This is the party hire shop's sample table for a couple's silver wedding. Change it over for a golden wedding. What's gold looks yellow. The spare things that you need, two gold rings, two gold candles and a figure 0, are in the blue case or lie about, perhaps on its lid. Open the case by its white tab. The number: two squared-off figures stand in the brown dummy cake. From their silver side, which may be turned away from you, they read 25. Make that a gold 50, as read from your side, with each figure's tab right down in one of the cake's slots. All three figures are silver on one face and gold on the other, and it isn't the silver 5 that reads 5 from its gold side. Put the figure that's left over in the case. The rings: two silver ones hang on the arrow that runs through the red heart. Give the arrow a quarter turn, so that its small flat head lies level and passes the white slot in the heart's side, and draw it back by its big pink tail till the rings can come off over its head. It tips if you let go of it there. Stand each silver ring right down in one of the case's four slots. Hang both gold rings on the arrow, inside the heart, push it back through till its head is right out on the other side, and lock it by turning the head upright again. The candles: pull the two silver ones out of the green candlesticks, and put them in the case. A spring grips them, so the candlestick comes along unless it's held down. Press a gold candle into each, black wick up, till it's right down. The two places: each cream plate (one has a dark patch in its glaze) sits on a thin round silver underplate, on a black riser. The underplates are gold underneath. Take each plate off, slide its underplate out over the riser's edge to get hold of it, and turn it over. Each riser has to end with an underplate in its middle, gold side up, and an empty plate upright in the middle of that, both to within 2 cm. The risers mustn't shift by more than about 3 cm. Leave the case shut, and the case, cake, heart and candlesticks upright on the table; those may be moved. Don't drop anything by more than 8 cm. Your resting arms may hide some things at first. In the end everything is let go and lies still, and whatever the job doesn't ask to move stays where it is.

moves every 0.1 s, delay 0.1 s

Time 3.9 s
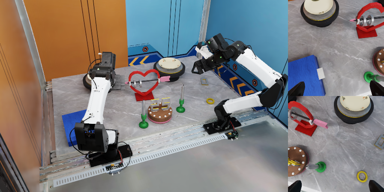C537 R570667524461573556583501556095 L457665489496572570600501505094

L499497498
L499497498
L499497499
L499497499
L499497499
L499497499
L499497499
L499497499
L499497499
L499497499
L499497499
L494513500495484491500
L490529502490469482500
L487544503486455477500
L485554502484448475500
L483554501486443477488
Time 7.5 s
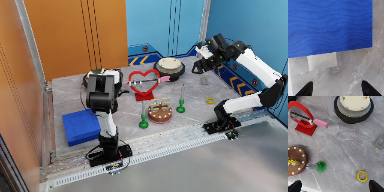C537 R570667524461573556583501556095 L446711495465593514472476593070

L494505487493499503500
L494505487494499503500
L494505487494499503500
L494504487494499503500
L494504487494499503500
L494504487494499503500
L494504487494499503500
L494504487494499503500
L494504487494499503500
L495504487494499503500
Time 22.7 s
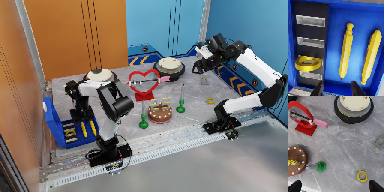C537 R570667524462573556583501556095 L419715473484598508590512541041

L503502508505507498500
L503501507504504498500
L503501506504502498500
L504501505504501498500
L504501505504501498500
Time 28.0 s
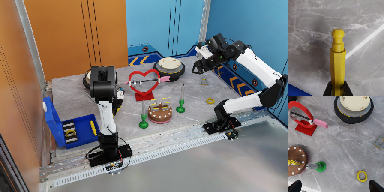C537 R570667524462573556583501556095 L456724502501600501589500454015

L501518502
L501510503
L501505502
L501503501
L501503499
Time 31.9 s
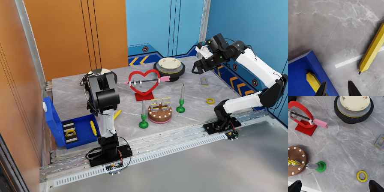C537 R570667524462573556583501556095 L433719492505598517599493510032

L471488487504469490500
L479487494504476493500
L489488502504486496500
L494489504503492498500
L497492504502496499500
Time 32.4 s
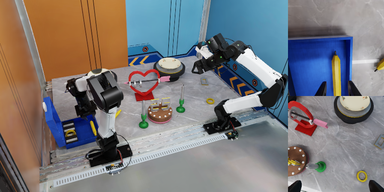C537 R570667524462573556583501556095 L426717489508598520593486533032

L496492504502497500500
L495492505502497500500
L495492505502497500500
L495492505502497501500
L495493504502497501500
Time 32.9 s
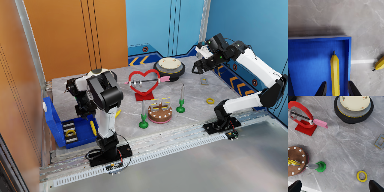C537 R570667524462573556583501556095 L427717489509598520593485533032

L495493504502497501500
L495493504502497501500
L495493504502497501500
L495493504502497501500
L496494503502497501500
L497495502
L499497501
L499497501
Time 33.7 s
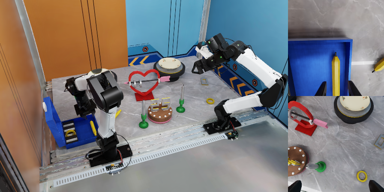C537 R570667524462573556583501556095 L426716489508597521592485535032

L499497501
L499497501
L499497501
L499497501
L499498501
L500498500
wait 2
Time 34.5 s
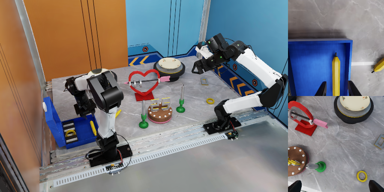C537 R570667524462573556583501556095 L426716489508597522592485535032

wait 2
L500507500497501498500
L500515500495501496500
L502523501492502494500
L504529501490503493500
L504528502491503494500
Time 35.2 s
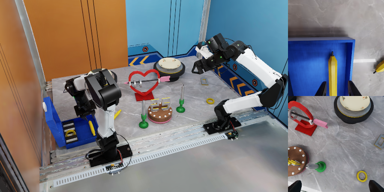C537 R570667524462573556583501556095 L426722489514598514591481536032

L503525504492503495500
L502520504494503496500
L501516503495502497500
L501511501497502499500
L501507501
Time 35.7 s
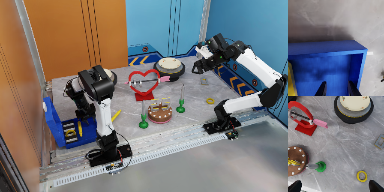C537 R570667524462573556583501556095 L427727490519598508591479536032

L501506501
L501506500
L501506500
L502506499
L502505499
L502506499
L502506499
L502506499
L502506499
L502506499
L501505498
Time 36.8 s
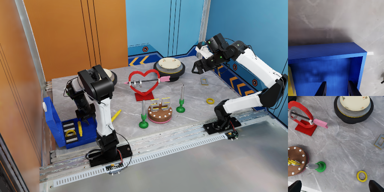C537 R570667524462573556583501556095 L427727490519598509591480535032

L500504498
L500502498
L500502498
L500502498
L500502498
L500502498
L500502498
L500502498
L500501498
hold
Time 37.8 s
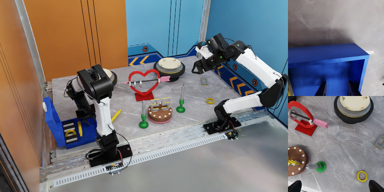C537 R570667524462573556583501556095 L427728490519598507591480535032

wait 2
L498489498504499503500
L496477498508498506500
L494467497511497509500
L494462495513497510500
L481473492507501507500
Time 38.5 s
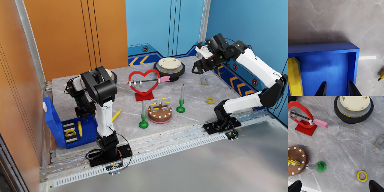C537 R570667524462573556583501556095 L425719491510598518592484535032

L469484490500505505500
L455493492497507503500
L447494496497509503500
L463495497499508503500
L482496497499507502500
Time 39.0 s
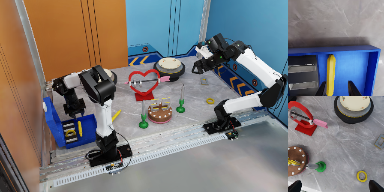C537 R570667524462573556583501556095 L408716489506598517594489533032

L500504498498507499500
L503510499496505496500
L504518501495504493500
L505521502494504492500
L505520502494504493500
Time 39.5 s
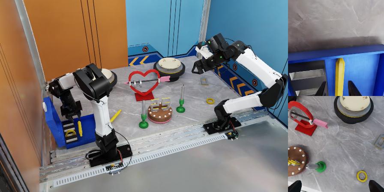C537 R570667524462573556583501556095 L409722488513599511594485530032

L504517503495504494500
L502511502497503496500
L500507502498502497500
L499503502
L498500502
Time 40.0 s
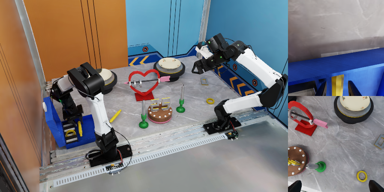C537 R570667524462573556583501556095 L411728489520598504594480528032

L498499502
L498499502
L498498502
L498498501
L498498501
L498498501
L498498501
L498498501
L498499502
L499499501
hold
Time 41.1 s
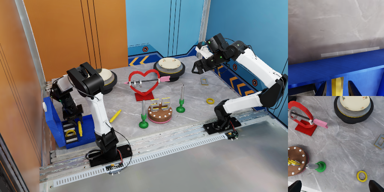C537 R570667524462573556583501556095 L410728489520598505594480528032

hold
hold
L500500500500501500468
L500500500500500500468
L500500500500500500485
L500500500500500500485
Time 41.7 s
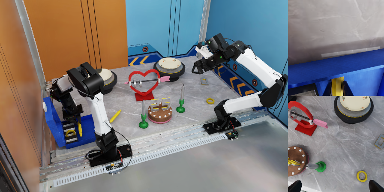C537 R570667524462573556583501556095 L410728489519598504594480527016

L500500500500500500485
L500486500
L501472500
L506462509499494501490
L512458519499488502490
L519463534499478504490
L525471542498470504490
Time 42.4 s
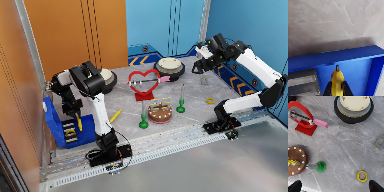C537 R570667524462573556583501556095 L411717495516599504593483532016

L529484543496463503490
L528493543494458504490
L526501546494455504490
L523509549493453505490
L522512552493451506490
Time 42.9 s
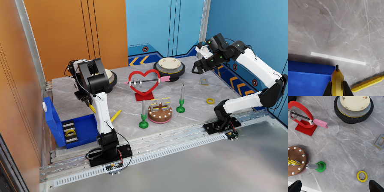C537 R570667524462573556583501556095 L425714515510599504576490565016

L521511554494450507490
L514510541496458506490
L508510525497466505490
L500513507497477504490
L495516501498484503490
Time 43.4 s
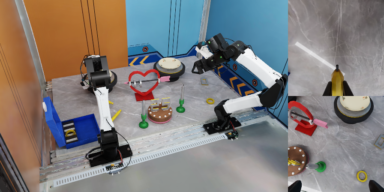C537 R570667524462573556583501556095 L434719530503600501545498590016

L495521500499490502490
L497527499499494502490
L498527497498496501490
L498523497498496501490
L497514498499497502490
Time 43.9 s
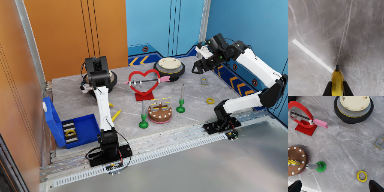C537 R570667524462573556583501556095 L433726531503600501540498592016

L498509497499497502490
L498507496499497501490
L499507494498497501490
L499506494498497501490
L499506493497497501490
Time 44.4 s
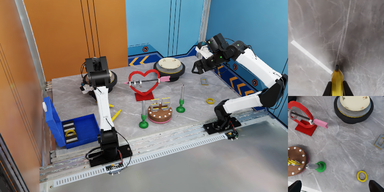C537 R570667524462573556583501556095 L433726532502600502539497592016

L499506494498497501490
L499506494498497501490
L499506494498497501490
L499506493497497501490
L499506493497497501490
L500505494498498500490
L500505494
L500505495
L500504496
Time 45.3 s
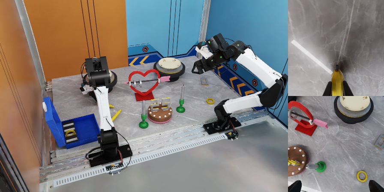C537 R570667524462573556583501556095 L433727531502600501538498592016

L500503496
L500503496
L500503496
L500503496
L500503496
L499502497
L499501498
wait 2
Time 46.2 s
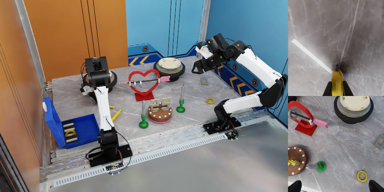C537 R570667524462573556583501556095 L433728530502600500538499593016

L499500499499499501517
L499500500499499501517
L499500499499499501515
hold
hold
hold
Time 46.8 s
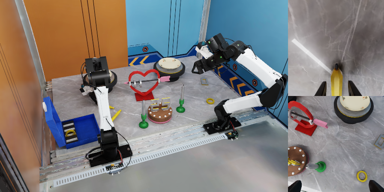C537 R570667524462573556583501556095 L433728530501600500537499593032

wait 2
L500483500504500501500
L500467500509500502500
L521463505513506505500
L541461511517512508500
L559466516518517509500
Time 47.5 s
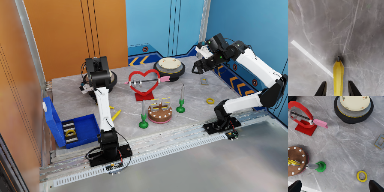C537 R570667524462573556583501556095 L440720530497600509544494590032

L565472518518518509500
L560472514519516510500
L556468511519515510500
L554463508521514510507
L554460507521514509507
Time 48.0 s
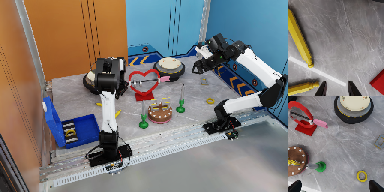C537 R570667524462573556583501556095 L466713532491596525566487574035

L555462501520514509508
L555462497520514509505
L554464492519513509507
L552464489519513509500
L551465485520513508507
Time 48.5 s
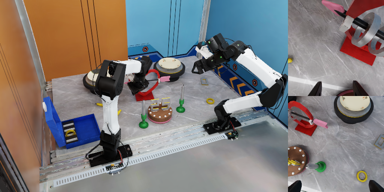C537 R570667524462573556583501556095 L492703527489589545584484552047

L550466482520513508505
L549469477520514507505
L548472475520514507500
L546478470520514507500
L545481468521513507500
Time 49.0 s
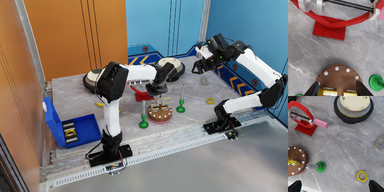C537 R570667524462573556583501556095 L516697514493578562596488525054

L537487469519512505500
L531491473518510504500
L520493482514506502500
L514493490512503501500
L507493499509500499500
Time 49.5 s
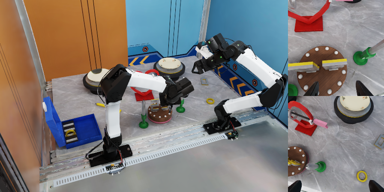C537 R570667524462573556583501556095 L529696500501567574600493506054

L503496503506499499500
L500496504505498499500
L500496504504499499500
L501497503503499499500
L501498503503499499500
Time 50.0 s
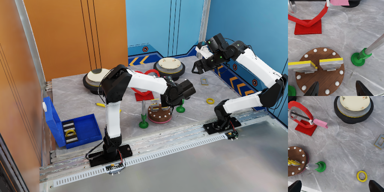C537 R570667524462573556583501556095 L529695500500564577600493506054

L501498503
L501497503
L501497503
L501497503
L501497503
L501497503
L501497502
L501498502
L500498501
L500499501
hold
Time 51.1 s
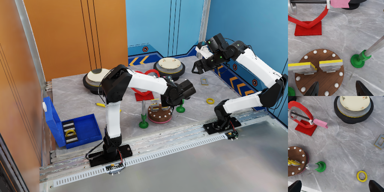C537 R570667524462573556583501556095 L529695501499563578600493507054

L497503506500498501500
L494507511499497503500
L493512517499495504500
L493513521498494504500
L496511520499495503500
L500506520499495502500
L502501516500497500500
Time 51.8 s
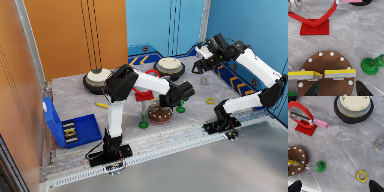C537 R570667524462573556583501556095 L526702506489565575599500514054

L503499513
L502497508
L503496505
L503496504
L503497504
